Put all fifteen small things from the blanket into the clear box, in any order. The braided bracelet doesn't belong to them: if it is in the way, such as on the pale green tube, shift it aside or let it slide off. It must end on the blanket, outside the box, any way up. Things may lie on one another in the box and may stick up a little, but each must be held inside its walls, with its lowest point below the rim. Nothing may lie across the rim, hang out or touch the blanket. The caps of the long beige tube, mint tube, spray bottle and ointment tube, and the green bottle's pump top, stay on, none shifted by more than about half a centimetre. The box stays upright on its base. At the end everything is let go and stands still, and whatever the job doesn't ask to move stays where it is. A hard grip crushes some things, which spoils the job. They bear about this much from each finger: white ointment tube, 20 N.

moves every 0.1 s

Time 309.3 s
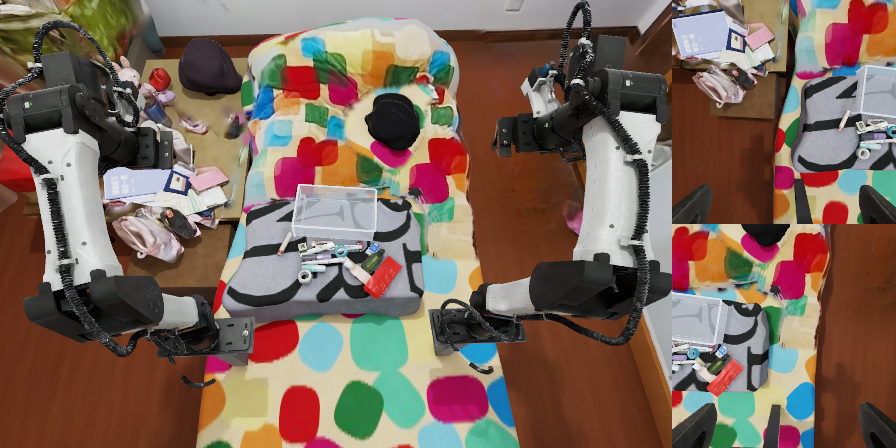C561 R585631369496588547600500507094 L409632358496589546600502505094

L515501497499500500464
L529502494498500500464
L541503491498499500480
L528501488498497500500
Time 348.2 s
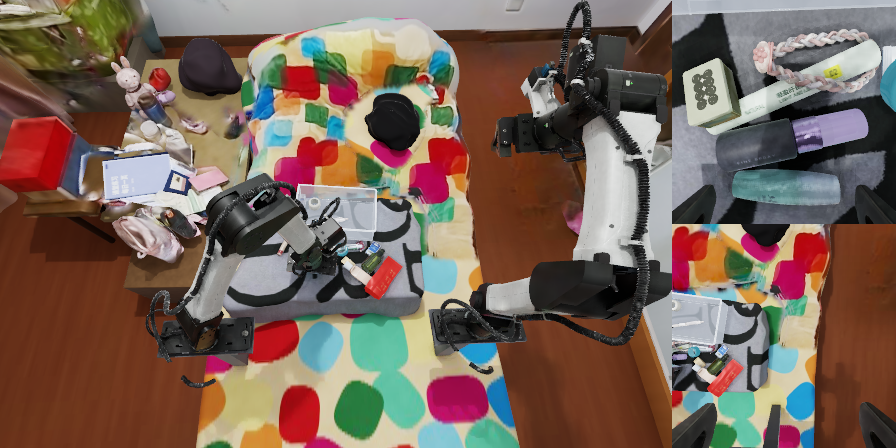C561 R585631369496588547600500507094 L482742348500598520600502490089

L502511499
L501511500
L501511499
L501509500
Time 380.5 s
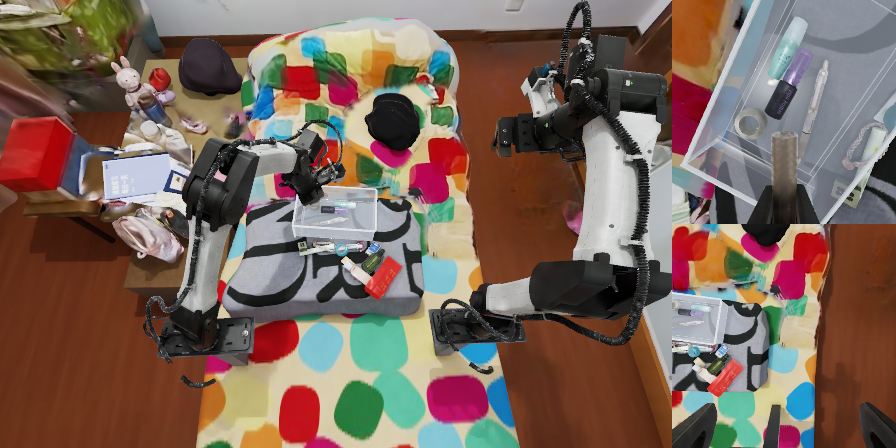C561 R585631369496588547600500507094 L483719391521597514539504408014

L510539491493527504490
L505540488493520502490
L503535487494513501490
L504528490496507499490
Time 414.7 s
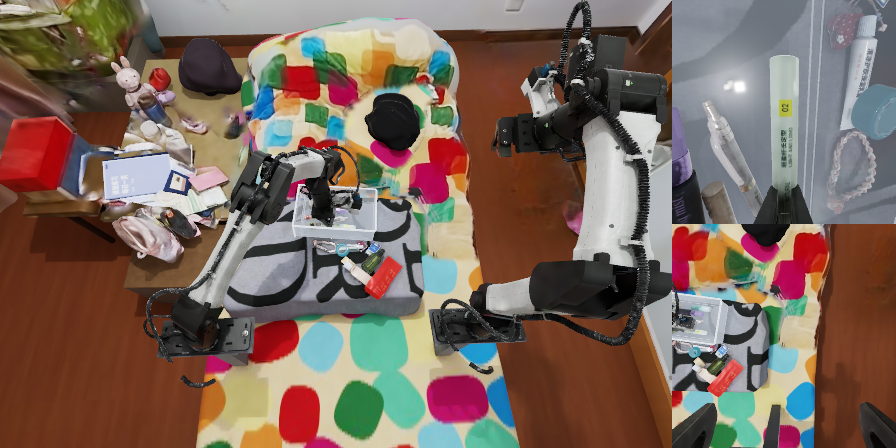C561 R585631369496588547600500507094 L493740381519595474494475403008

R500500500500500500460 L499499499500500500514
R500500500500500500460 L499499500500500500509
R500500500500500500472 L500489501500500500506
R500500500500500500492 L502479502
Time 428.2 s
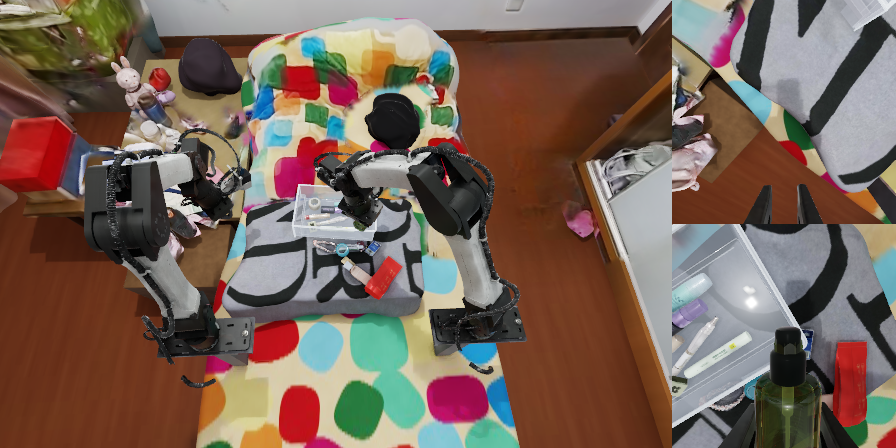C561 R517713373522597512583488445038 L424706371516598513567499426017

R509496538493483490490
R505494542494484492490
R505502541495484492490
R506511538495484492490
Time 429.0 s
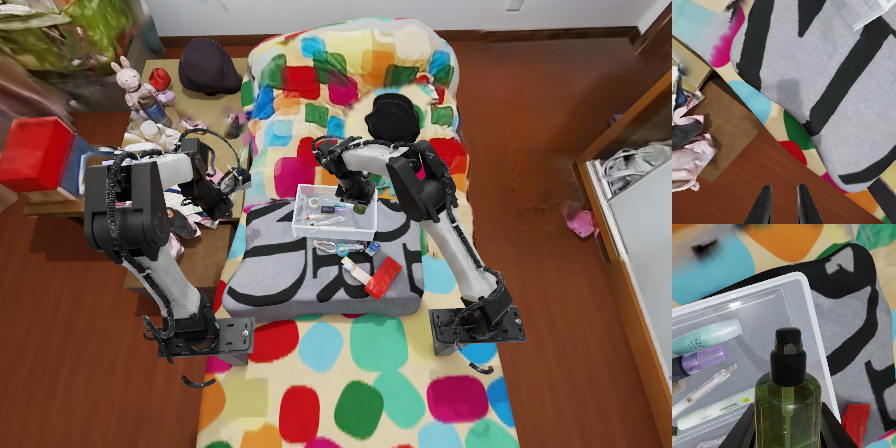C561 R517724391528595511591477467038 L424706371516598513567499426017

R506535506499497498490
R506535506
R506530506
R505523507
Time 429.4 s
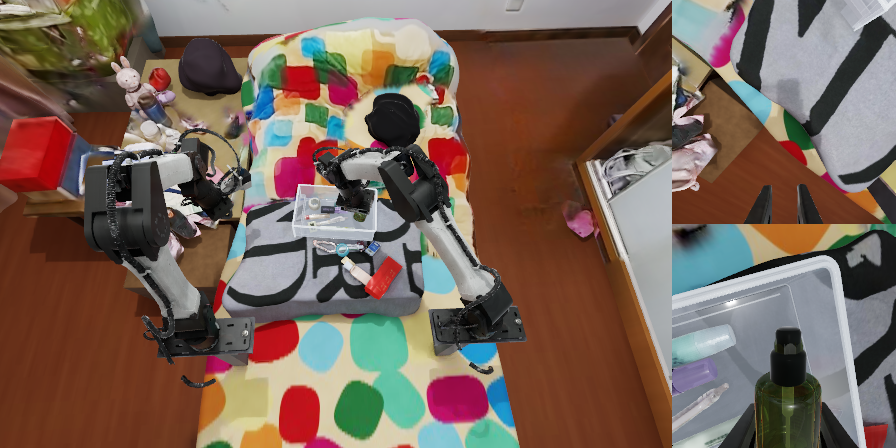C561 R517734391529595510592475468038 L424706371516598513567499426017

R504518507
R505514507
R505513506
R506510505
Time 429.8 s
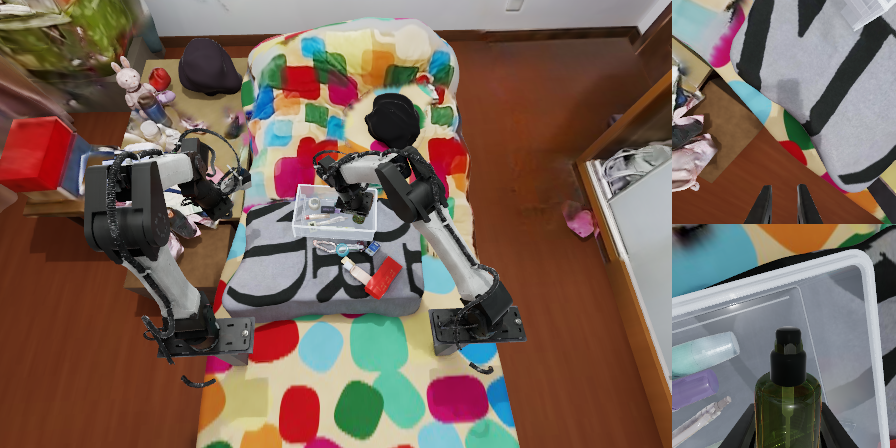C561 R517738392528595511592476468038 L424706371516598513567499426017

R506510504
R505509503
R504510502
R504510502
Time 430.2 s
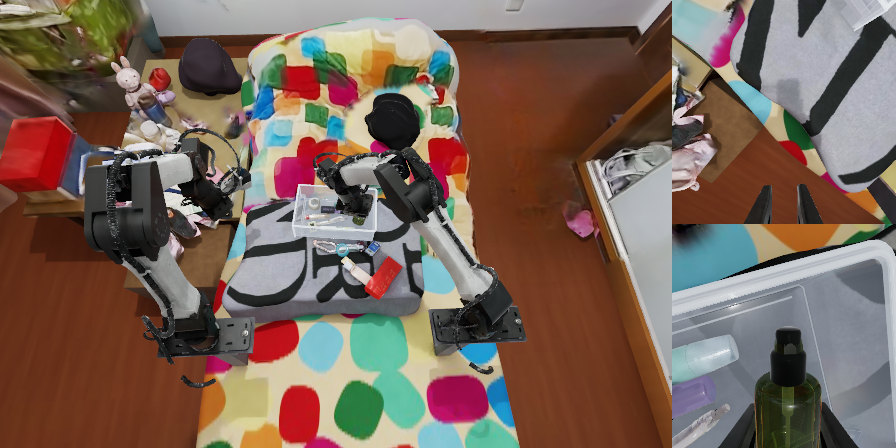C561 R517740392529595511592476468038 L424706371516598513567499426017

R504508502
R504505503
R504502504
R504502504
R504502504
R504502503
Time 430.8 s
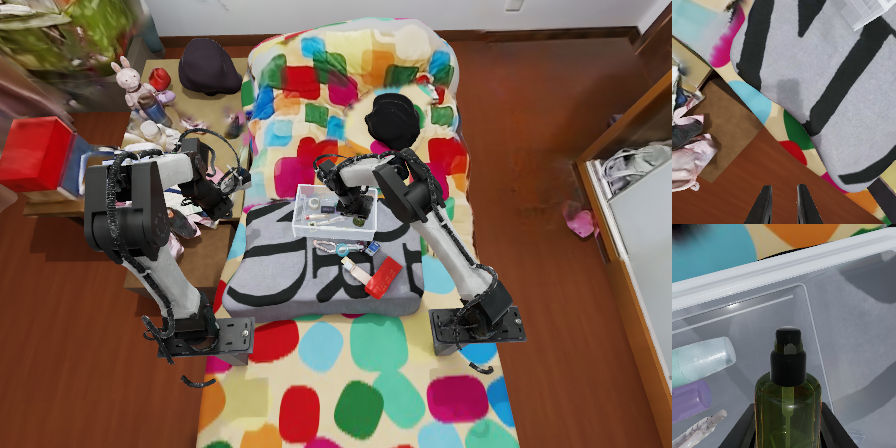C561 R517742391529595511592476468038 L424706371516598513567499426017

R503501503
R502500504
R501498504
R500498504
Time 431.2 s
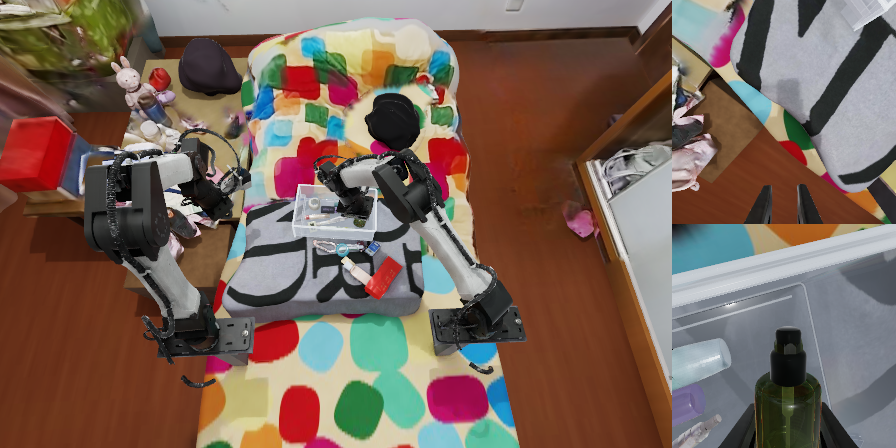C561 R518743391530595511592475469038 L424706371516598513567499426016

R500497503
R500498502
hold
hold
hold
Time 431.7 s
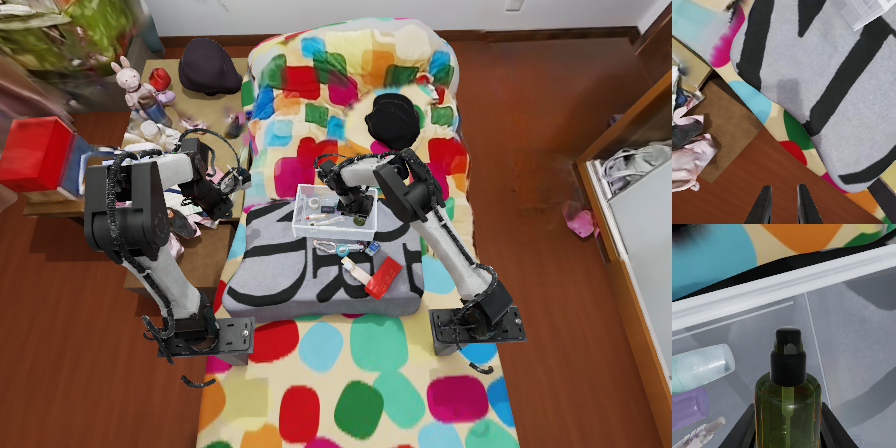C561 R517742392529595511592475469038 L424706371516598513567499426016

R500499499500500500514
R500499499500500500509
R499489501500500500506
R498479502
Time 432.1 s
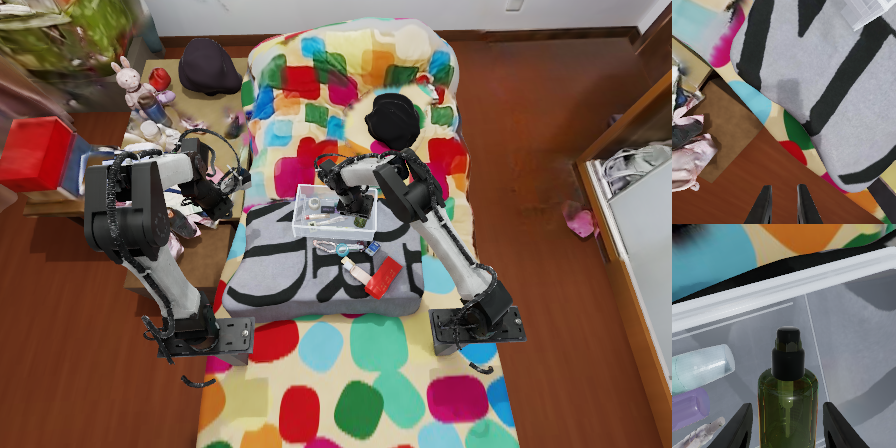C561 R517742392529595511592475469047 L424706371516598513567499426016

R498457501
R499437501
R493424489502498507500
R484415481505497514500
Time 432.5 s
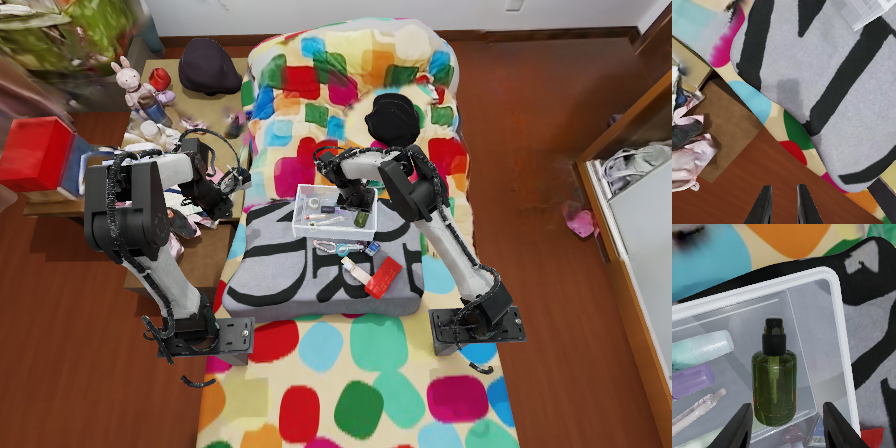C561 R518730391530595511592475469047 L424706371516598513567499426016

R479432468505496516500
R472457460504495517500
R465481454503495517500
R469494461501496515500
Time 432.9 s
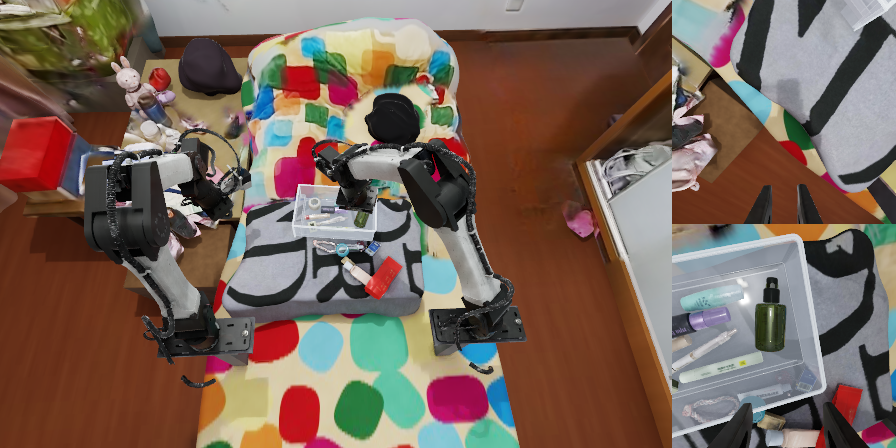C561 R515717380521597516595484475047 L424706371516598513567499426016

R468494465502498517500
R466490468504499519500
R464488463505499521500
R465488469505499519500
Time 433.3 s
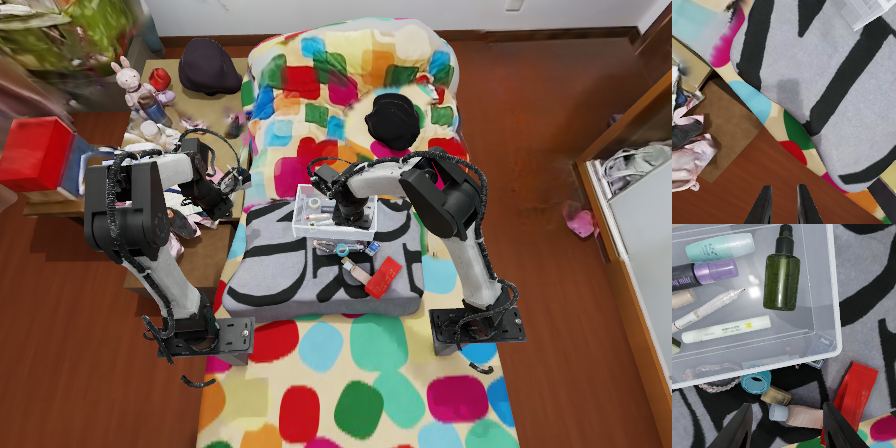C561 R510718369513598518597491478047 L424706371516598513567499426016

R467501476504499519500
R471515482504500519500
R475523482503500518500
R475514486502500516500
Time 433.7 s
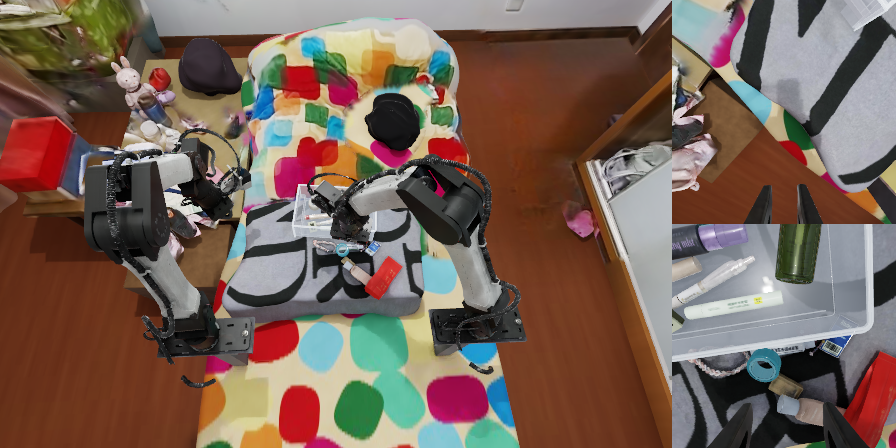C561 R508724363505598520598499479047 L424706371516598513567499426016

R474512493502500515500
R477513498501500512500
R485519496500500509500
R490523493498500507500
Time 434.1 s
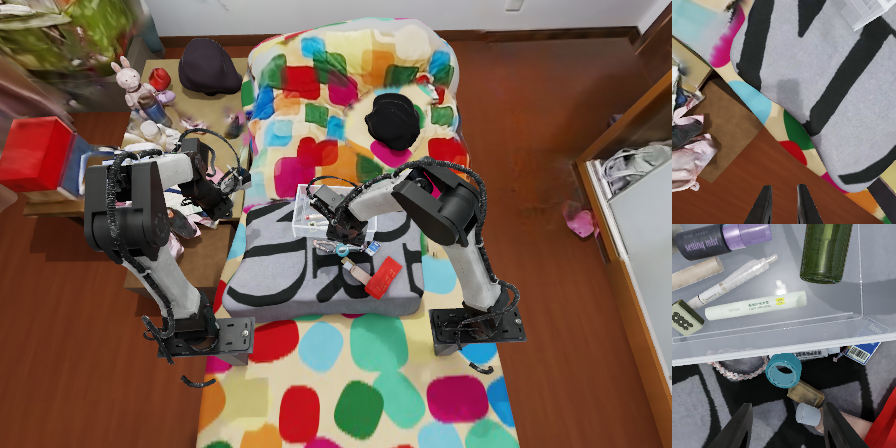C561 R504727365499597524598507479047 L424706371516598513567499426016

R493521491498500506500
R492517492498500506500
R492514493498500506500
R492514493498500506500
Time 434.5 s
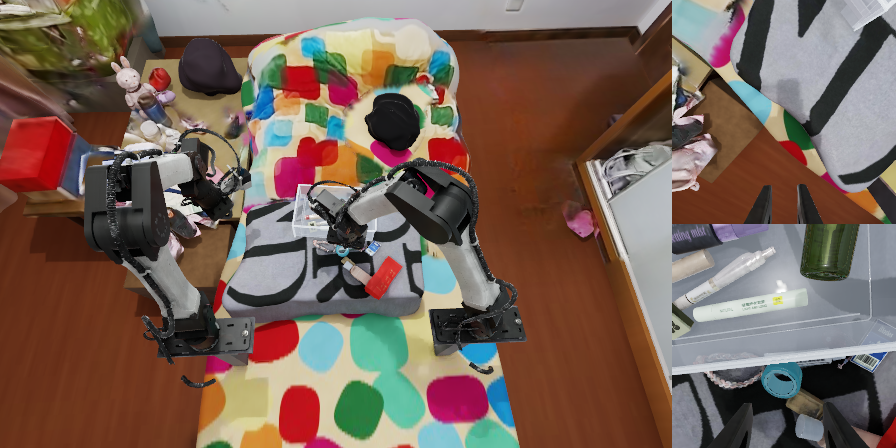C561 R504731364498597524598507479047 L424706371516598513567499426016

R493514493498500505500
R494514492498500505500
R494511492497500505500
R494508492497500505500
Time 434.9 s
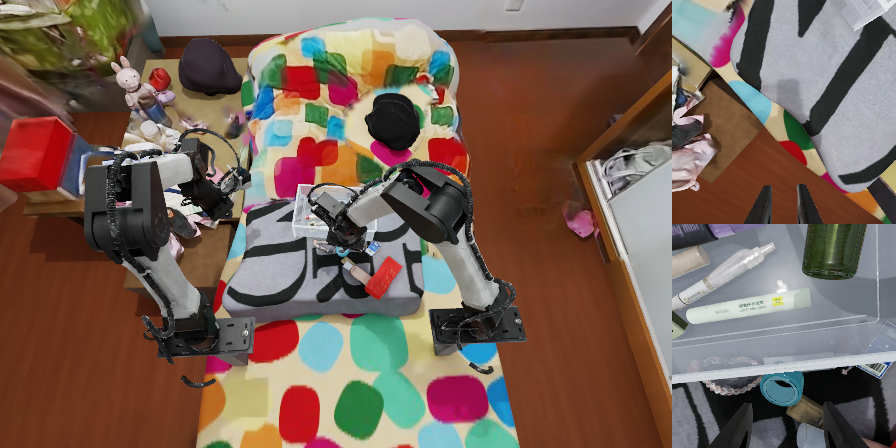C561 R504733365498597524598507479047 L424706371516598513567499426016

R494506492497500505500
R493506491498500505500
R493506491498500505500
R494506491498500505500
R496505492498500504500
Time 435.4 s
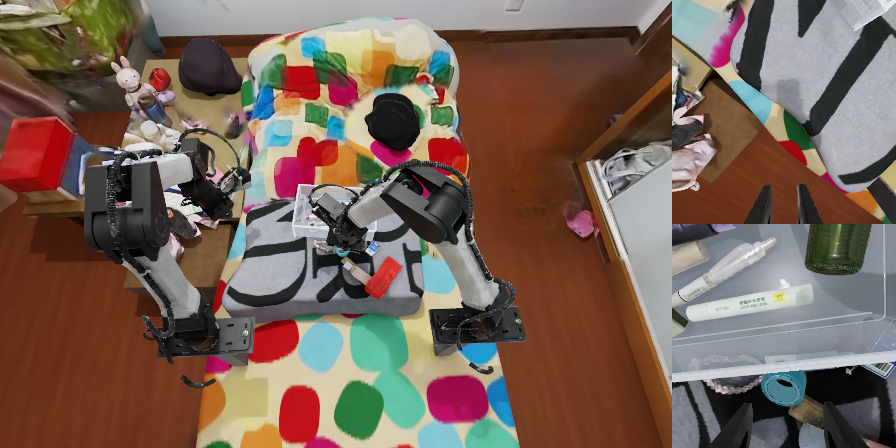C561 R503734364496597523597509479047 L424706371516598513567499426016

R496503494498500503500
R496501497
R497500498
R498500498
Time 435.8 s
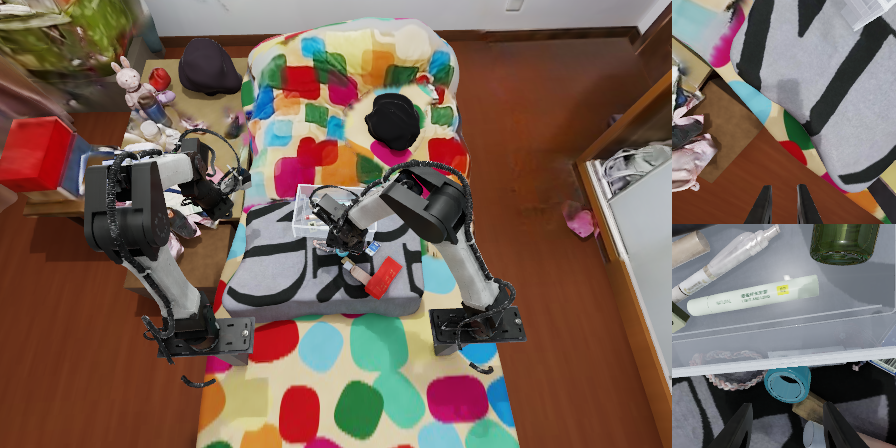C561 R502735363493597522597512479047 L424706371516598513567499426016

R500500499
hold
hold
hold
R501501501502506495509
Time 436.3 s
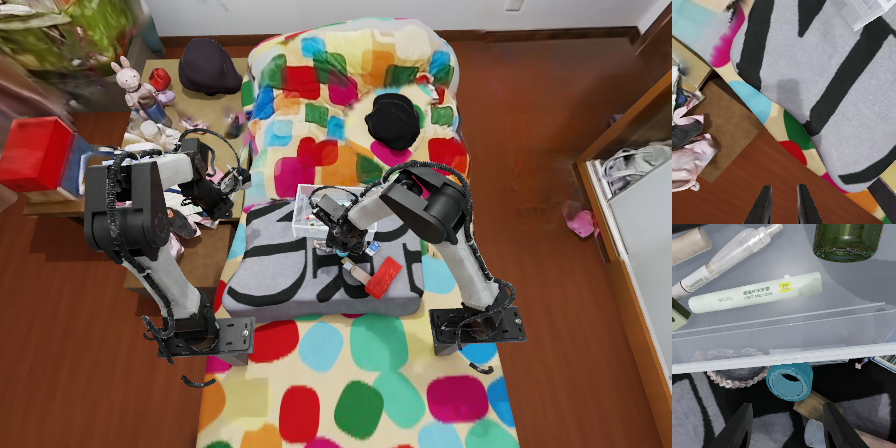C561 R502735362493597522597512478048 L424706371516598513567499426016

R500501502504511491509
R498501504506515487506
R499497507508518484500
R505498507507514487500
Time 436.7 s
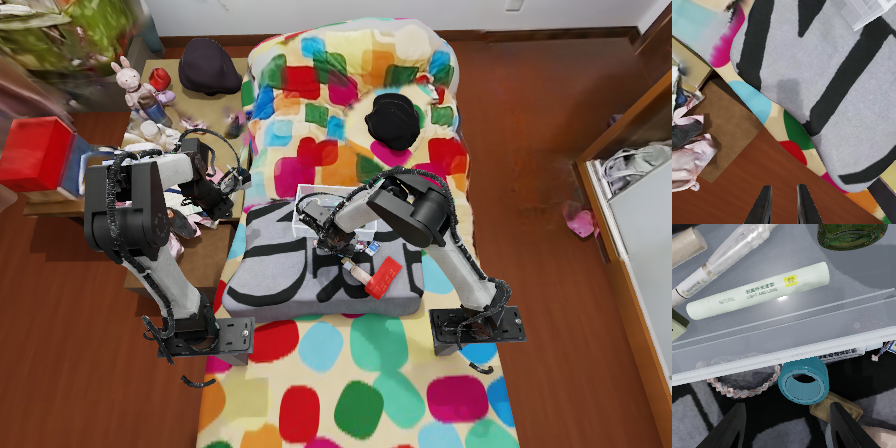C561 R498737363502597525595506468056 L424706371516598513567499426016

R512500506505510489500
R516503504503506491500
R513504504503504493500
R508501505503503495500
